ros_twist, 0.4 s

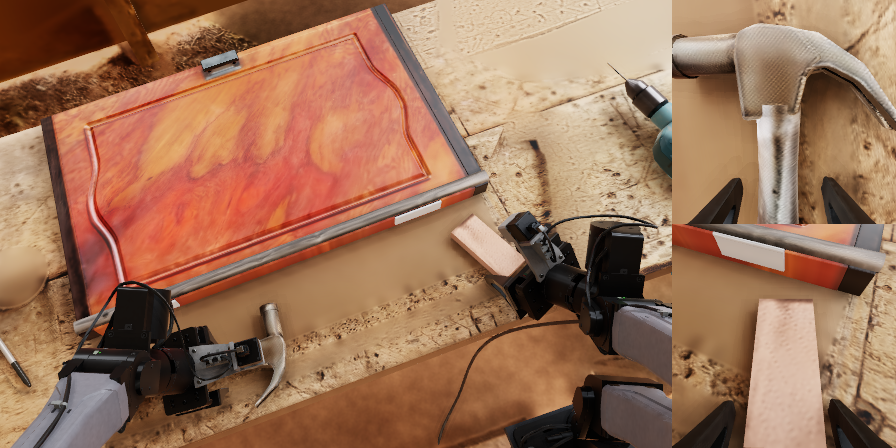R 252 -295 16, 69 33 -64, 42 -91 -1, 69. L 239 162 23, 12 -35 -93, -99 7 -15, 58. Camera -1 -5 858, 43 -7 -90, -30 -95 -7

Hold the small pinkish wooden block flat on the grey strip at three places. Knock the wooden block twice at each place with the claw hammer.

right_twist: {linear: {x: 0.000, y: 0.000, z: -0.001}, angular: {x: -0.01, y: -0.01, z: 0.00}}
right_gripper: {position: 0.061}
left_twist: {linear: {x: 0.001, y: -0.002, z: 0.002}, angular: {x: 0.00, y: 0.00, z: 0.01}}
left_gripper: {position: 0.048}
